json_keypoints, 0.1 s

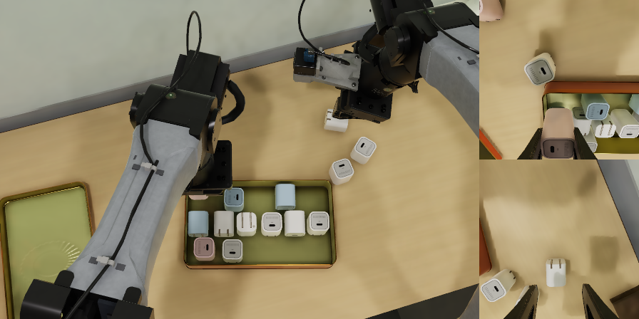R 407 -204 85, 18 29 -94, 90 -43 4, 47. L 339 38 85, 1 -1 -100, -26 -97 0, 29. Camera 111 41 838, 31 -9 -95, -28 -96 0
{"right": {"points": [384.4, -239.2, 197.5, 376.5, -190.0, 83.3, 436.6, -218.9, 86.2]}, "left": {"points": [338.3, 38.9, 205.3, 332.8, 14.4, 85.3, 345.6, 62.1, 85.2]}}

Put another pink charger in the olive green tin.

{"right": {"points": [382.3, -241.4, 184.4, 369.9, -190.2, 71.4, 431.1, -219.6, 71.7]}, "left": {"points": [331.9, 35.8, 202.4, 326.3, 17.4, 82.4, 336.8, 54.7, 82.4]}}
